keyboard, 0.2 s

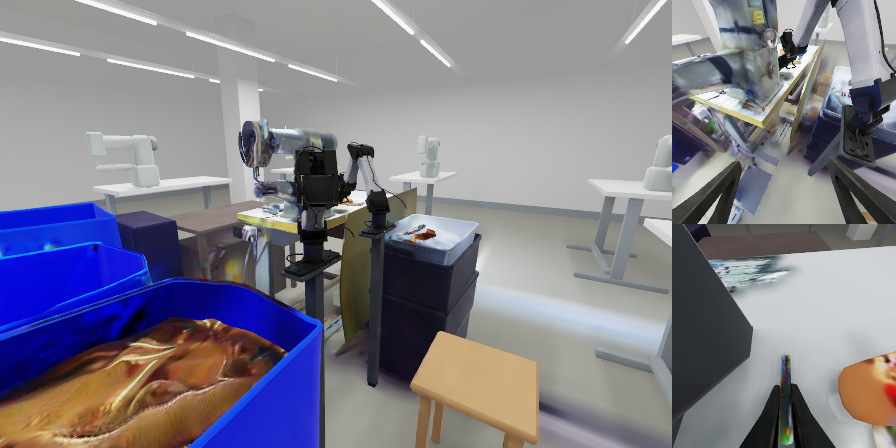R -61 356 1743, -65 57 51, 62 1 78, 13. L -66 185 1127, 13 38 92, 99 0 -14, 91. Camera 369, 0 26 97, 100 0 0

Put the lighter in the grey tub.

R> d2 r3 s1 x13
